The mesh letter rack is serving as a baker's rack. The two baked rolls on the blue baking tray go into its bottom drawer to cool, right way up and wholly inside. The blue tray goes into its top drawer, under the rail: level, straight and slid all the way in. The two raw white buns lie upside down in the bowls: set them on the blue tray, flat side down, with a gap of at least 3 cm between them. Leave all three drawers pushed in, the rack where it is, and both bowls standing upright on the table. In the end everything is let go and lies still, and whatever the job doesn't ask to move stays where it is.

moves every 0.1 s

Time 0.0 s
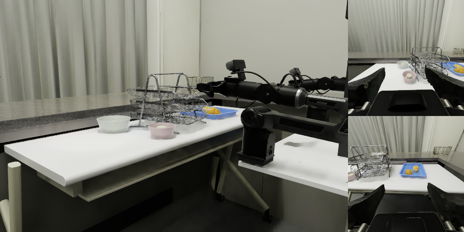C511 R628533599421517559561502580100 L531520495426494567567500574100

R497492502499500497493 L500496507501503497460
R494484505497500493493 L500491513503506495460
R485472512495500488500 L498484525505509490460
R477462519493501484500 L496474533508511487468
R468462527493500482500 L491471540510509486482
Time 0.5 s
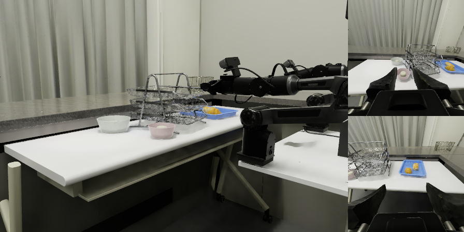C511 R624524602425532557561500579093 L530520503433504574573492567038

R462467533493499482500 L488474543510507486494
R456477539493499482500 L485482546508504486500
R451484543492498483500 L483487547506501487500
R448495546490498484500 L481496548503498490500
R447503548491497484500 L480503548501495491500
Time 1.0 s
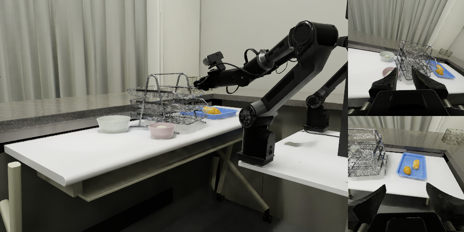C511 R606517617434555551558494581093 L526519520439515578574474562035

R449513548491497486500 L482513548498494493500
R451518547491497487500 L485520548496493495500
R455525544491497489500 L489528545493492497500
R458529542491496490500 L492532542493492499500
R463534538492496491500 L496536536491492502500
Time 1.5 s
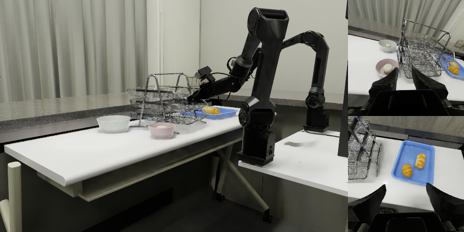C511 R585532638447575538554495584093 L520536539434534567564477574035

R467535536492496491500 L499539532490492505500
R472536531492496493500 L502539525489492507500
R475534528492496494500 L504538520489492509500
R483520518495496496500 L504524514493494508500
R490506511497497498500 L504511511497496507500
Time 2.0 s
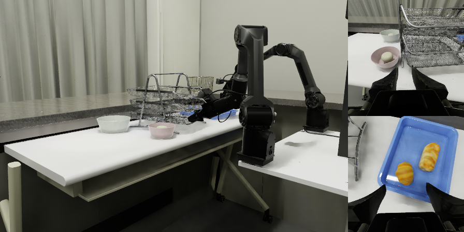C511 R572557652457587525549499587093 L521560546425543550556500583035

R496488503 L502496509502498504500
R499477500 L501488508504500503500
R500472497500499503500 L501483508506500502500
R501471497501499503500 L501482508506501501500
R501471496501499503500 L501482508506501501500
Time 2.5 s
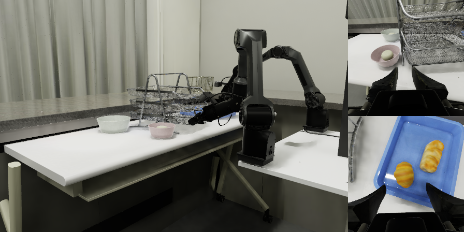C511 R571561654458588523548500588093 L521563547422542547554505584035

R502472496501499503500 L501482508506501501500
R501473497501499503500 L501484507506501501500
R500479499 L501488505504501501500
R500488499 L500492503
R500496499 L501496502
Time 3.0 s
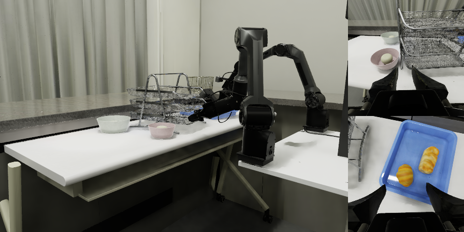C511 R571554653456587524547500588093 L521559548422539549554502584035

L501498502
hold
hold
hold
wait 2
R497508501500503500500 L495503503
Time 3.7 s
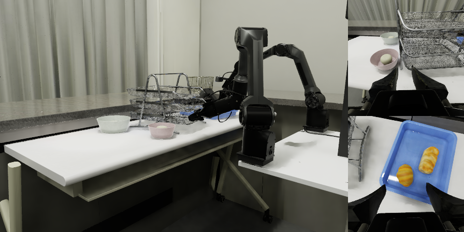C511 R571554653456586523547500588093 L521559549422539550555502584035

R493515502500506500500 L490505506
R487526505500510501500 L485509510
R484538507500512500500 L480515510
R484539508500510500500 L480516509
R484534509501506500500 L481515508
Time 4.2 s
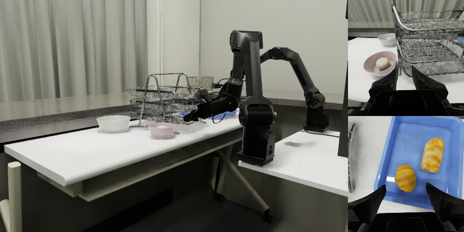C511 R567564654459587527557502582093 L516560553422537551556502583035

R484526510 L483514508
R485521513 L484513508
R487515510 L488511505
R490510508 L491509502
R492504505 L494507500
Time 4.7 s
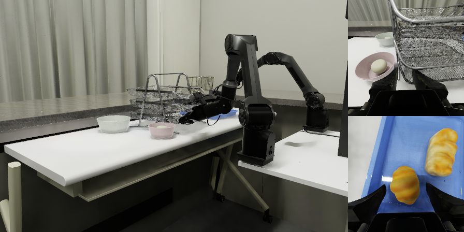C511 R564573657460587528560502580093 L511564557423538551556503583035

R494500504 L496505499
R495498504 L497504498501498498500
R495498503 L497504498501498498500
R495498503 L497504498
R496498503 L497504498
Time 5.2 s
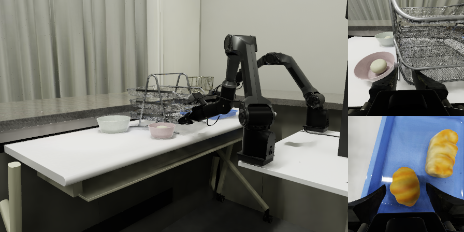C511 R563574657460587528559501580093 L511564557423538551556502583035

R497499503 L498503498
R498499502 L499502499
L499502499
hold
hold
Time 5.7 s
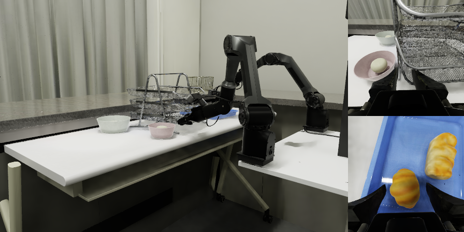C511 R562574658459586530559500581093 L510565556423539550555501584035

hold
hold
R500500500500500500460 L500500500500500500476
R500500500500500500460 L500500500500500500476
R500500500500500500460 L500500499500500500488
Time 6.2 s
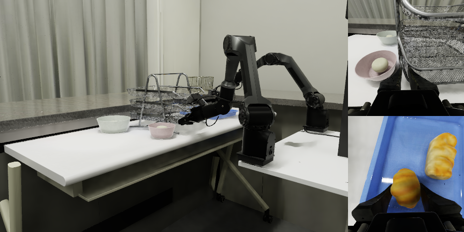C511 R562574658459586530559500581059 L509565556422539549553500585017

R500500500500500500460 L502500501499501501495
R500500500500500500460 L503500502498501501495
R500500500500500500460 L502500501499501501495
L501500501499501501505
R501489499 L507500498
R501478499 L512500495
R503462491 L522501489
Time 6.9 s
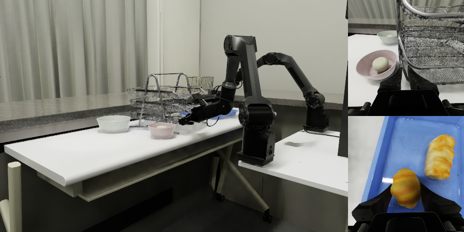C511 R562573658459586530559500581059 L510565555422538549553500585017

R504449484499499499490 L530502484
R507454463498497498490 L534502482
R510466445498496498490 L534502481499502499500
R512480430498495497490 L534502481
R513489422497494496490 L535502481
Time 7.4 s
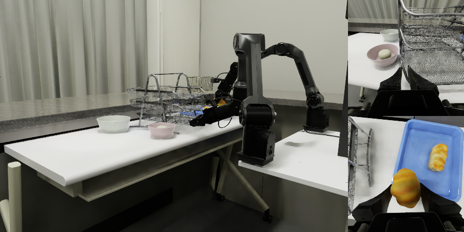C511 R564555643459587528556500583059 L522565549422538549553500585016

R513491422498492498490 L535502481
R513491423499491499490 L534502481
R509493425500491500490 L533502482
R504494427500490500490 L532502482
R492500430499492499490 L525502486
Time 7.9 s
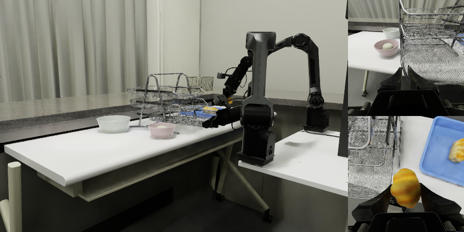C511 R566548608454586521544501590059 L535565541422538549553500585016

R482505431498493497490 L518502490
R474509433498496495490 L510501495
R469511434499498494490 L506501497
R467513436500501495490 L504501498
R467514438501502496490 L504501499
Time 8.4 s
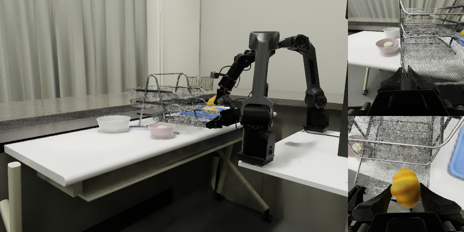C511 R551547578453587516538503592059 L538565539422538549553500585016

R470517446502504498490 L503501499
R473520454503504499490 L503501499
R482530474503504498490 L503501499
R489537489503503498490 L502501499
R493536504503502497490
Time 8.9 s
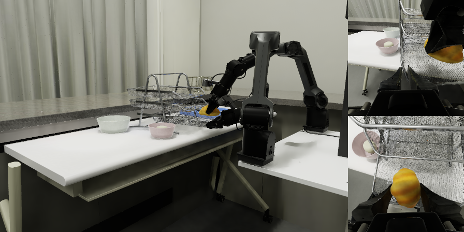C511 R542555561453586518541504591059 L539565539422538549553499585016

R491531509503501498490
R490523512504500498490
R488515515504500499490
R489508515503500499490
R492504514503499499490
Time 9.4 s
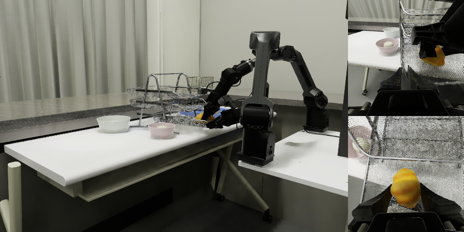C511 R537563563454587519543503590059 L539565539422538549553499585016

R497503511504499499490
R501503507503499499490
R502502506503499498490
R502502506503500498490
R503503506503500498490
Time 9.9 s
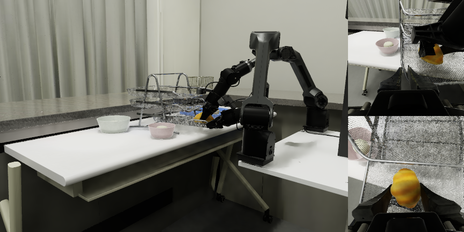C511 R536564564453586519542503591059 L539565539422538550553499585016

R503502506503500498490
R503502505
R503502504
R502501503
R501501502
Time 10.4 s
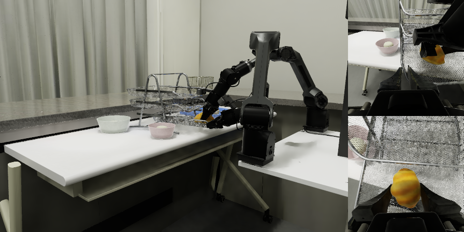C511 R536564565454586521542501591059 L539565539422538550553499585016

hold
hold
hold
R500500500500500500524
R500500500500500500524
R500500500500500500519
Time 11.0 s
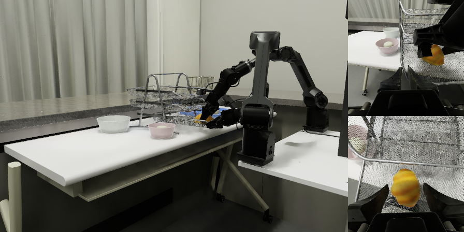C511 R536564565454586521542501591080 L539565539422538550553499584016

hold
hold
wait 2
R502489499
R504478498
R508459499
